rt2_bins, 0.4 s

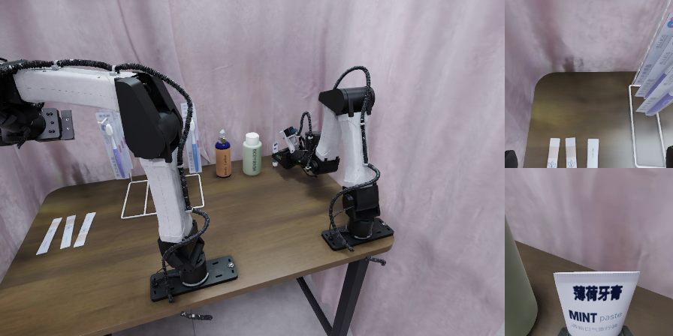R 429 -162 59, 86 46 -22, 47 -88 0, 29. L 279 507 300, 83 1 -56, 0 -100 -2, 94. Camera -458 237 559, 82 -27 -50, -32 -95 0

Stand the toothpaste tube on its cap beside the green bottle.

0 128 128 121 128 128 128 189 128 128 128 128 128 128 0
